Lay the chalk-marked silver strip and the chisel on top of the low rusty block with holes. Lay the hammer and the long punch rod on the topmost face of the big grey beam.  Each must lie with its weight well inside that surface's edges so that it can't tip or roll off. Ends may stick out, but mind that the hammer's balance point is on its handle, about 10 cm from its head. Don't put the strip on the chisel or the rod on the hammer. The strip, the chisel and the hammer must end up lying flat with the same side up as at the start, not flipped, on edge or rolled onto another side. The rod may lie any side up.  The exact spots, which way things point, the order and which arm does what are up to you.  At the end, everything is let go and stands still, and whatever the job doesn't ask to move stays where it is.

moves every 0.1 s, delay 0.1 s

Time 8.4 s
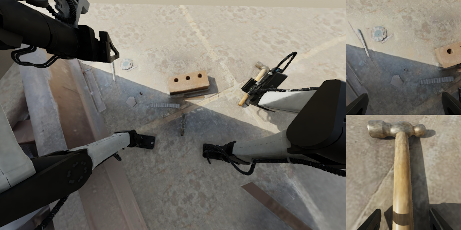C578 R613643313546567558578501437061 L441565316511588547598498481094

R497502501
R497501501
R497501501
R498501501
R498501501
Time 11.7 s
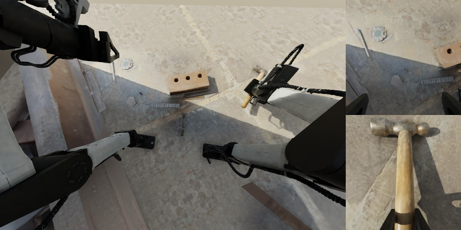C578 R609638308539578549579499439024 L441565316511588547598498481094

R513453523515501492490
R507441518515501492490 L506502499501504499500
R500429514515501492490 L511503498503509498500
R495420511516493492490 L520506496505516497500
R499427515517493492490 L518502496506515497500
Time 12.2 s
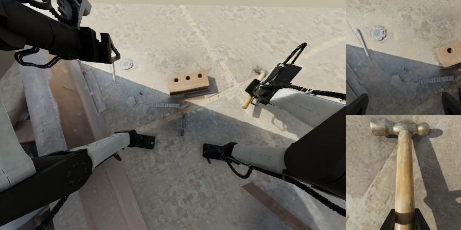C578 R608632307540577551579499439014 L441567316512588546598498479094

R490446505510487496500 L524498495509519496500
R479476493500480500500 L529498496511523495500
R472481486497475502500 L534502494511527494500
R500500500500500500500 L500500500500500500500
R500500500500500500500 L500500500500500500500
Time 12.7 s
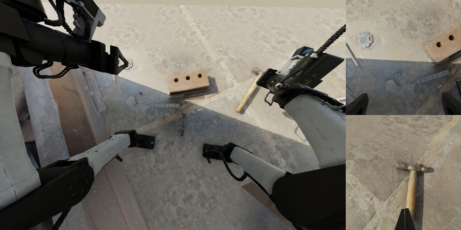C578 R607612310535565568588501453000 L447571314524585547592495462094

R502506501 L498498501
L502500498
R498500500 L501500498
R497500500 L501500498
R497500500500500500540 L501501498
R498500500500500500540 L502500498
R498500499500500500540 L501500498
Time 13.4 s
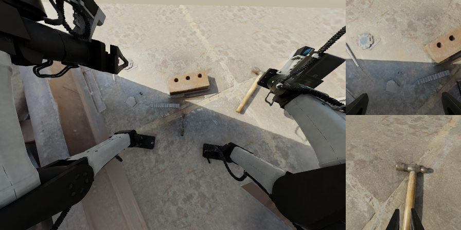C578 R608613310536565567588502452027 L447570314523585547593496463094

R498500499500500500522 L501500498
R498500499500500500513 L501500498
R498500500 L502500498
R498500500 L502500498
R498500500 L501500498
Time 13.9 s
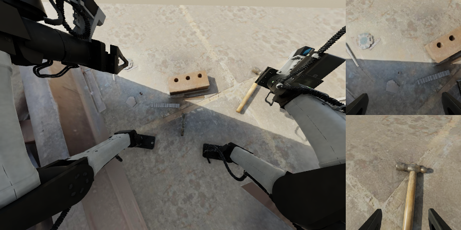C578 R608613310536565567588502452059 L447570314523585547593496463094

R498500499 L501500498
R497511496499502501500 L501501498
R496522493499504501500 L501500498
R496536488498507501500 L501500498
R495547484496510502500 L501500498
R496543487497509502500 L501501498
R498542488498510501500 L501500498
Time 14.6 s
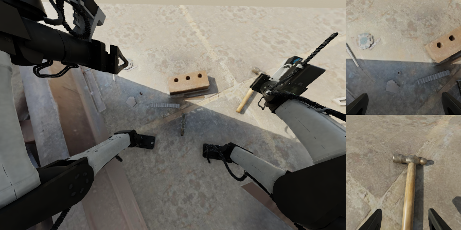C578 R606621307538566565586501448059 L447570314523585547593496463094

R499540489499510501500 L501500498
R498538489499510500500 L501501498
R499527492499508500500 L501500498
R501521496500506500500 L501500498
R503519499500505499500 L501500498
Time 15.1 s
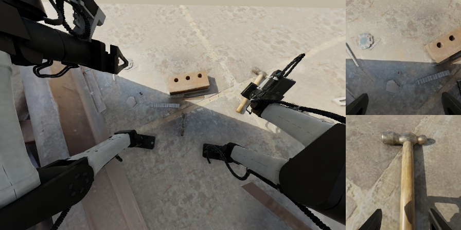C578 R605634303542568560581501441059 L447570314523585547593496463094

R502524498499504500500 L501501498
R500525496498503501500 L501500498
R499521496498502501500 L501501498
R499518496 L501500498
R499518495 L501501498
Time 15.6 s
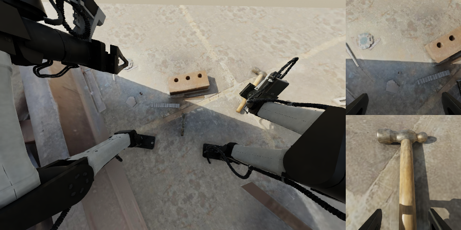C578 R606639305544567560580502440059 L447570314523585547593496463094

R499520494498502501500 L501501498
R498520493497502501500 L501500498
R498518493497502501500 L501501498
R498514492497502501500 L501500498
R498512492497502501500 L501501498
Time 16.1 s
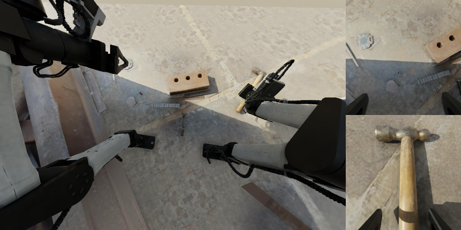C578 R607642306544566561580502440059 L447570314523585547593496463094

R497512491497502501500 L501501498
R497513491497502501500 L501500498
R497513490496502501500 L501500498
R497514490496502501500 L500501498
R497514490496502502500 L501500498
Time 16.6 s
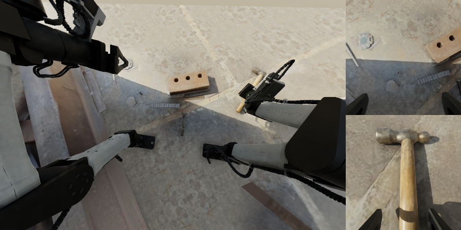C578 R607641307544565561580502440059 L447570314523585547593496463094

R497514490496502502500 L501501498
R497514490496502502500 L501501498
R496514490496502502500 L501500498
R496514490496502502500 L501500498
R496514490496502502500 L501501498
R497514490495502502500 L501500498
R497514490496502502500 L501501498
R497512491496502501500 L501500498
R497511491496502501500 L501501498
R498510492497502501500 L501501498
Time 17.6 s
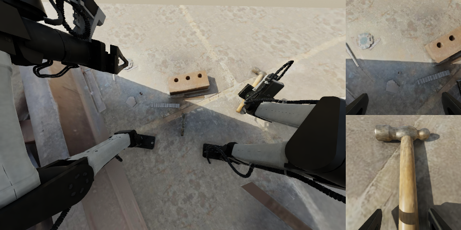C578 R607642306544566561580502440059 L447570314523585547593496463094

R498510492497502501500 L501501498
R497510493497502501500 L501501498
R498509493497502501500 L501500498
R498509494497502501500
R497509494497501501500 L501500498
R498508494497501501500 L501500498
R497509494497501501500
R497509494497501501500
R497510494497501501500
R497511494497501501500
R498511494497501501500
R497510494497501501500
R498509494
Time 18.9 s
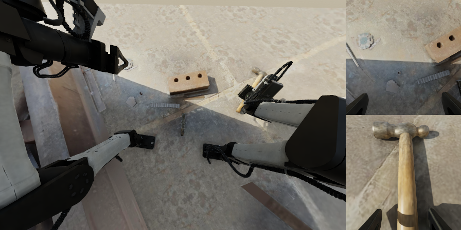C578 R607643305544567560579502439059 L447570314523585547593496463094

R498509494
R497509494
R497509494
R497508494
R497508494
R497509494497501501500
R497509494497501501500
R497508494
R497509494497501501500
R497509494497501501500
R498509494497501501500
R497509494497501501500
R497508494
R498508494
R497508494
R497508494
R497509494497501501500
R498508494
R497508494
R497508494
R497508494
R497509494497501501500
R497510494497501501493
R498512494498501501493
R498511494498501500460
R498508496498501500460
R498509494497501501464
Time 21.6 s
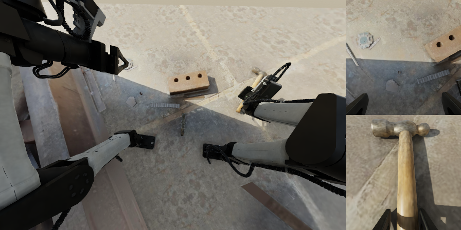C578 R607644305545566560579502439030 L447570314523585547593496463094

R496509495497500502477
R496509495497500502477
R496509495497500502477
R496495496497500502490
R496482496497500502490
R496461496497500502490
R498441499
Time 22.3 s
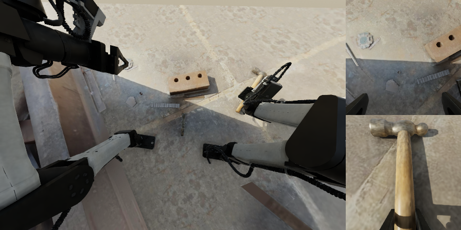C578 R606643304545568558579501438025 L447570314523585547593496463094

R500445504
R504453512506500497490
R507459518510500495490
R509459523512500494490
R509459523512500494490
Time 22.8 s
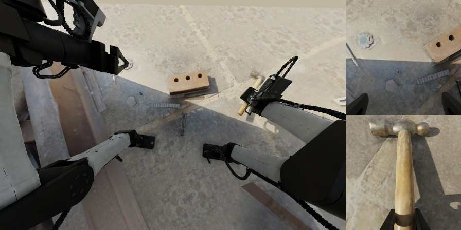C578 R604639298540577550579499438024 L447570314523585547593496463094

R509459523513500494490
R509460523513500493490
R509460523513500493490
R509460522513500493490
R509460523513500493490
R509460523513500493490
R509460522513500493490
R509460522513500493490
R509460523513500493490
R509460523513500493490
R509460523513500493490
R509460522513500493490
R509460522513500493490
R510461522513500493490
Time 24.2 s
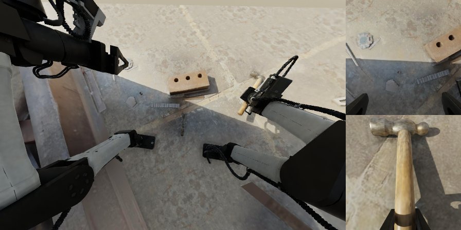C578 R603638298540577549579499438024 L447570314523585547593496463094

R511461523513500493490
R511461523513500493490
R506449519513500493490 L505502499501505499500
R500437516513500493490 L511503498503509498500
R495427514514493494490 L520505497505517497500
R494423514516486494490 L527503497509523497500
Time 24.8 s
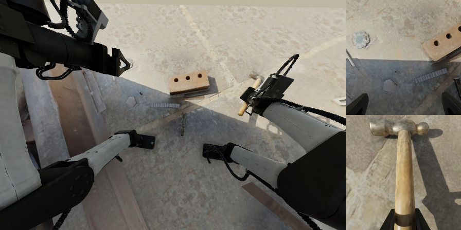C578 R601635297539578549580498440024 L449572312526586544591493460094

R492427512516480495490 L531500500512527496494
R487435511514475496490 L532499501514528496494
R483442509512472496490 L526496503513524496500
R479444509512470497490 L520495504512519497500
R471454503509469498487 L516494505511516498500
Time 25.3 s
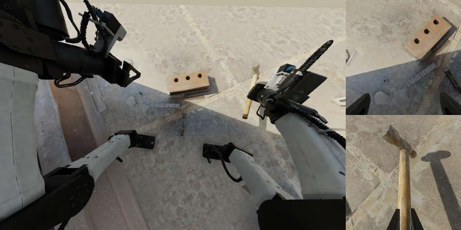C578 R597615299528569566591502459007 L459576309543581540577490436089

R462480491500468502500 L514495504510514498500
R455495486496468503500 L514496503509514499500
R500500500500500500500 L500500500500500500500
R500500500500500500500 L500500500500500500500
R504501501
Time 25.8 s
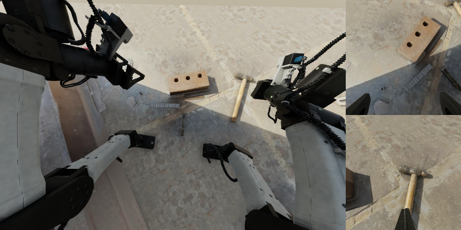C578 R591605301513563576599501483000 L463576309550578538569491428089

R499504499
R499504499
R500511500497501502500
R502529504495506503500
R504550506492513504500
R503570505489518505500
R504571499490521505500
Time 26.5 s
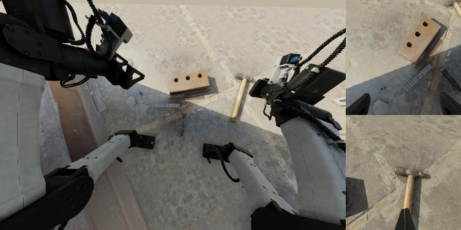C578 R592612303517566573597501476000 L463576309550578538569491428089

R507550497494519502500
R509525497499514500500
R508509499501509499500
R505507498500505500500
R501511495498503501500
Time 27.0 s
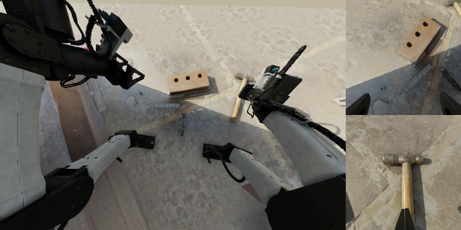C578 R593625303527570566592501461000 L463576309550578538569491428089

R498513494496501501500
R498514493496501502500
R497514493495501502500
R497514493495500502500
R497514493495500502500
R497514493495500502500
R497514493495500502500
R497514493495500502500
R497514493495500502500
R497514493496500502500
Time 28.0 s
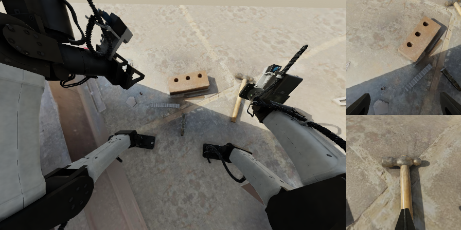C578 R593625303529569566591501459000 L463576309550578538569491428089

R497512493496500501500
R498509495497500501500
R499505497
R499504497
R499504497
R499504497
R499504497
R499504497
R499504497
R499504497
R499503498
R499503498
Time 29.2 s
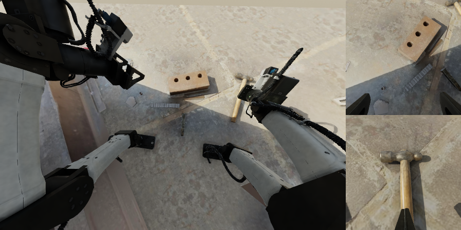C578 R593627302528571565591501459000 L463576309549578538569491428089

R499502498
R499502498
R499502498499500500540 L490507507499496500500
R499502498499500500540 L480514514498492501500
R499501499499500500540 L471522520497488501491
R500501499499500500522 L468529525496487502491
R500501499499500500513 L467533529496487502500
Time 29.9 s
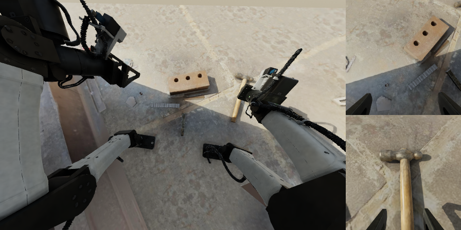C578 R593627301528571564591501459052 L457578311546579541575491435083

L476526524497491502500
L475525524498490501494
L472525526498489501494
L466531529496486501500
L474527524496490501500
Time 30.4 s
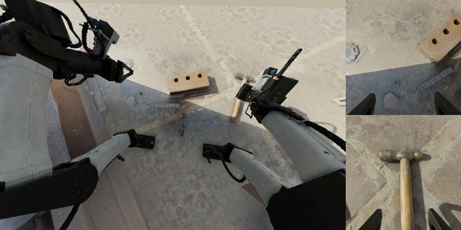C578 R593628301528572564591501459059 L447586318538581544584491446076

L474527523497490501494
L471527524497488501494
L465532527496486501500
L473529522497489501500
L473529521497488501494
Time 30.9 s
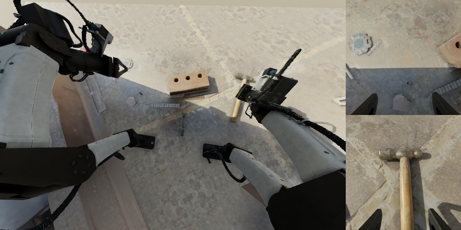C578 R592628301528572563591501459059 L436593326530584546590490458070

L471528522497487501494
L464532527496485502500
L471528521497488501500
L471526522498488502494
L469525523498487502494
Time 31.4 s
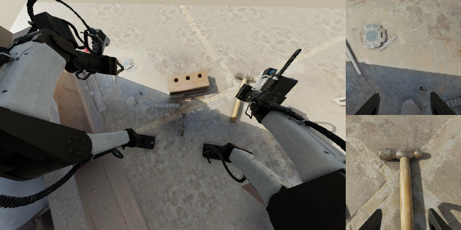C578 R592628301528572563591501459059 L427602332522586546595490472064

L463531527497485502500
L470526522497488501500
L468520524499488502494
L466517528501487503494
L460522532500485504500
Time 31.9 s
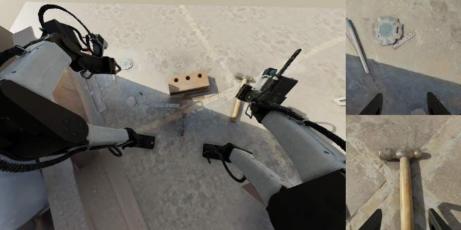C578 R592628301528572563591501459059 L417611338515589544598490486056

L468520524500488503500
R502507504 L468521523499487503494
R504516508501499500500 L465520525499486503494
R506520511 L461524529499485503500
R506513510503498499500 L467523522499488502500
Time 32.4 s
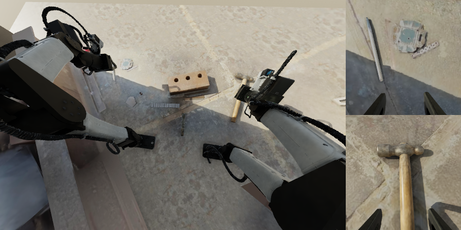C578 R593632301527574561591501459059 L407617346506590543600493500049

R505513510505498499500 L472521518499489502494
R504515509505498499500 L475517516499490502494
R504519507504499500500 L475516518500490502500
R504516506504499500500 L477517515500491502500
R504510507505499499500 L479517512499492502500
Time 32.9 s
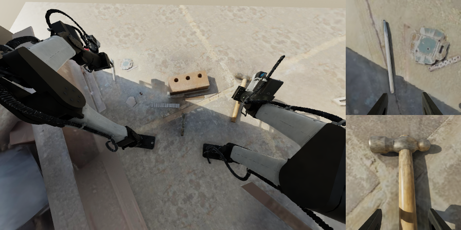C578 R594640304527575561592500460059 L399622351501591542599494511044

R504507506505499499500 L482515511499493502500
R503507505504499499500 L483514511499494502500
R503507503504499500500 L484514510500495501500
R502508503503499500500 L484515509499495501500
R502508502503499500500 L484515509499495501500
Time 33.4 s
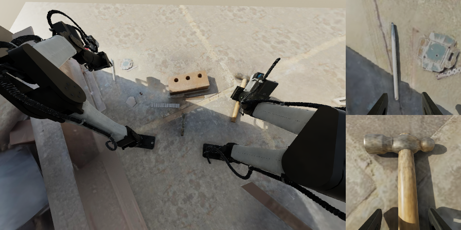C578 R595644306527573562592500460059 L396624353498591541599495516044

R502506501503499500500 L486514508499495501500
R501506498 L489513506499496501500
R500506495 L490512504499497501500
R499506494 L491511504500497501500
R499506494 L491511504
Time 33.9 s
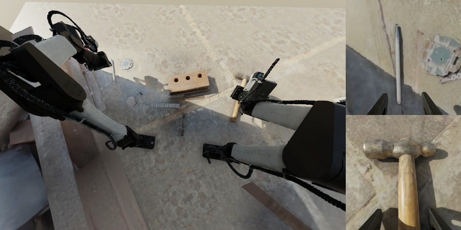C578 R595644308528571564592500460059 L394625354497591541598495518044

R499506494 L491512504
R499506494 L491512504
R499506494 L491512504
R500506494 L492512503
R499506495 L492512503
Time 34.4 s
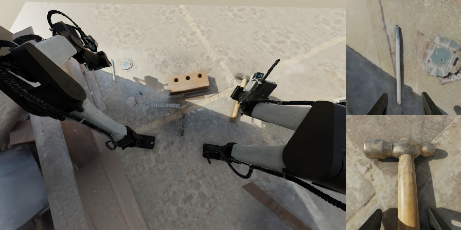C578 R595644308527570565592501461059 L394625355496591541598495519044

R499506495 L492512503
R499506495 L492512503
R499506495 L492512503
R499506495 L493511503
R499506495 L495508502
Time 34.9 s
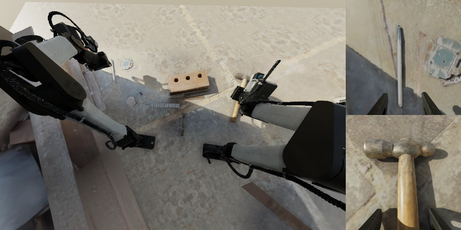C578 R595644308527570566592501461059 L393627355496591541598496520044

R499506495 L496504502
R499506495 L497503502
R499505496497500501500 L497503502
R499505496497500501500 L497503502
R499505496497500501500 L497503502
R499505496497500501500 L497503501
R499505495497500501500 L497503501
R499505496497500501500 L497503501
R499505496497500501500 L498503502
R499505496497500501500 L498503502
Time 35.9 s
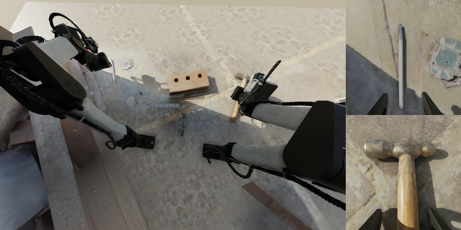C578 R596644308526570567592502462059 L392627355495591541598496520044

R499505496497500501500 L498503502
R499505496497500501460 L498503502
R499505496497500501460 L498503501
R499505495497501501460 L498502501
R497505497497500501477 L498500501
R497505496497500501478
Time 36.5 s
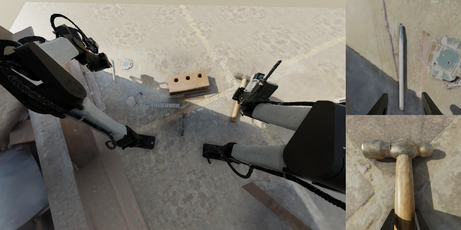C578 R596644308527570567592501461024 L392628355495591541598496521044

R497505497497500501478
R497491497 L496509506
R497480497 L493518510
R497479497 L493518510
R498471499 L495519507
R500466504 L496514506
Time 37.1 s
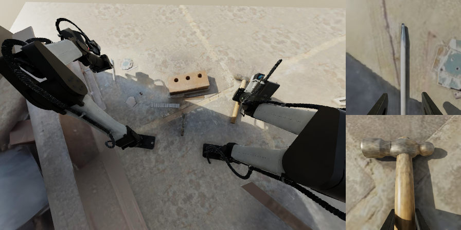C578 R595644305525574563592501461024 L391634357496592539598496521044

R502461508504500498490 L496513507
R504458512506500497490 L497514505
R505455516509500496490 L498514503
R507453519511501496490 L499512502
R508451522513501495490 L500511501
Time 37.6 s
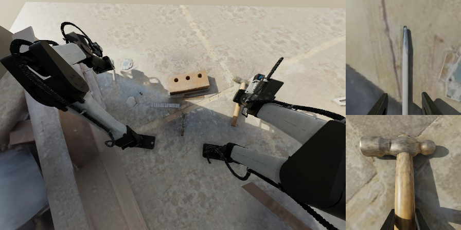C578 R593642301522580556592501462023 L389638359495591541598496521044

R509449525514501494490 L500512500
R510447527515501494490 L501512499
R511445528516501493490 L501512499
R511446530517501493490 L502510497
R512447531518501493490 L502509497
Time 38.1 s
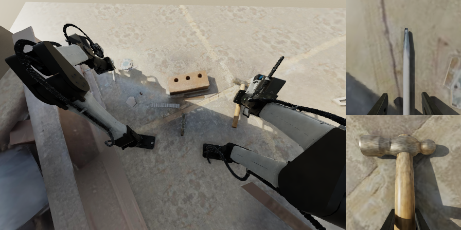C578 R592641298520583552592501462023 L389641361494591542598496521044

R512447533519501492490 L502507496
R512448533519501492490 L503507495
R513448533519501492490 L503507495
R513448533519501492490 L503507495
R513448533519501492490 L503507495
R512448533519501492490 L503507495
R513448533519501492490 L503507495
R513449534520501492490 L503507495
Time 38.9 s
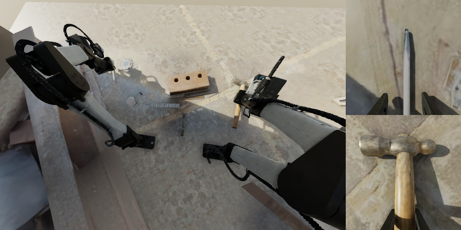C578 R592641298520584551592501461023 L388641361494590542598497521044

R513450535520500492490 L503507495
R513450535520500492490 L503507495
R513449535520500492490 L503507495
R513449536520500492490 L503506496
R513449536520500492490 L502504497
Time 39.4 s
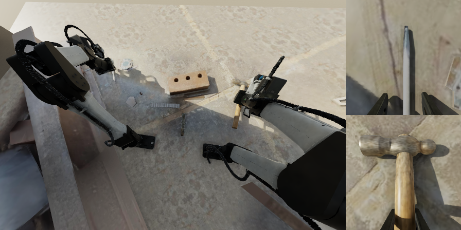C578 R592640297520584550592501461023 L389642360495591542598496521044

R513449536521500492490 L501502499
R513450536521500492490 L501501499
R513450535521500492490 L501502498
R513450536521500492490 L501501499
R513450536521500492490 L501501499
R513450536521500492490 L501501498
R513450535521500492490 L501501498
R513450535521500492490 L501501499
R512453534520500492490 L501501498
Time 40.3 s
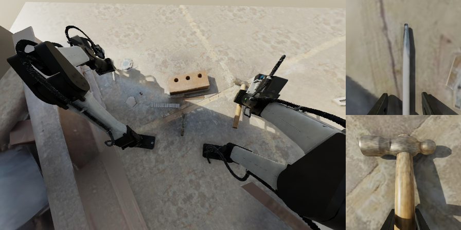C578 R592639298521583551592501461023 L389642360495591541598496521044

R511458531518500493490 L501501499
R511461530517500493490 L501501499
R511462530517500493490 L501504499
R511461530517500493490 L501507498
R511461530517500493490 L501506498
R510462530517500493490 L502506498
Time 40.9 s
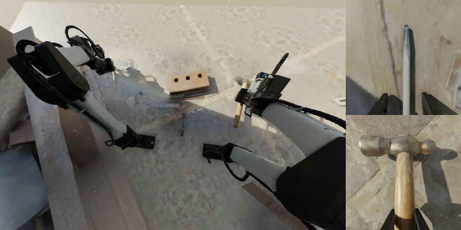C578 R592638299521582553592501461023 L389642361494591542598496521044

R510462530517500493490 L502506497
R511461530517501493490 L502506496
R511461530517501493490 L502506496
R511461529517501493490 L502506496
R511461529517501493490 L502506496
R511462529517500493490 L502506496
R511461530517500493490 L502506496
R511462529517500494490 L502506496
R510461530517500494490 L503506496
R510461530517500494490 L503506496498501499460
R510461530517500494490 L502506496497501499460
R510462529517500494490 L503506495497501499479
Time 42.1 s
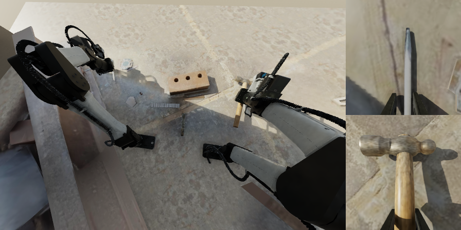C578 R592637299521582553592501461023 L388642361493590543598497521015

R510462529517500494490 L504506495497501498493
R509465527516500494490 L504506495497501498493
R508468525515500494490 L504506495497501498493
R502461527515500494490 L506492493497501498493
R496453529516500494490 L507478492497501498493
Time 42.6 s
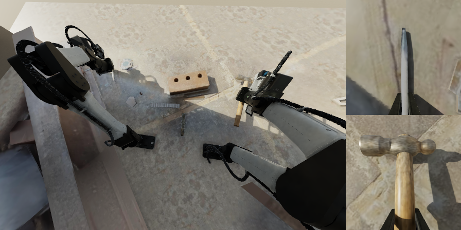C578 R593636300522581555592501461023 L388642361493590543598498521009

R487441532517501494490 L509456489498498499493
R479435533517501494490 L510433486499496499493
R471438532516502495490 L510419483501493500493
R482453525513503497490 L504423493505494502493
R480458522512504498490 L500417499509492505493
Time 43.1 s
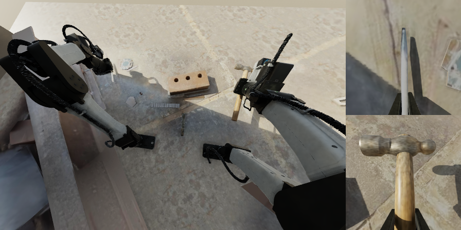C578 R584622308523575562594500466023 L391637354496594535597495525009

R477465522510504498490 L499422499509491505493
R469464525510502497490 L500423495509490505493
R463463530512499498490 L501422495510491506493
R465469532512500499490 L501422495511491506493
R467477531511501499490 L501422494511491506493
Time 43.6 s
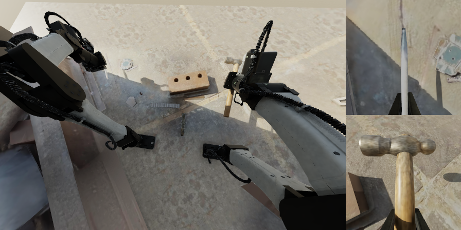C578 R571616313520574564596499471023 L390623350491593535594496534009

R466484530509501499490 L501424493511492506493
R464486530509501500490 L501425490510492506493
R463483531510501500490 L501425487510492506493
R463480533511501500490 L500426486510491506493
R462480533511501500490 L500427483511491506493
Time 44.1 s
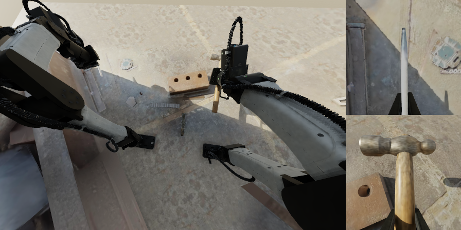C578 R555616319516574565598498478023 L391611345486592535590497543009

R461481533511500501490 L499428481511490506493
R461483532510500501490 L499429480511491506493
R461484531510500501490 L497430478511490507493
R459483531510501501490 L495431475511489507493
R459483530510501501490 L495433473510489507493
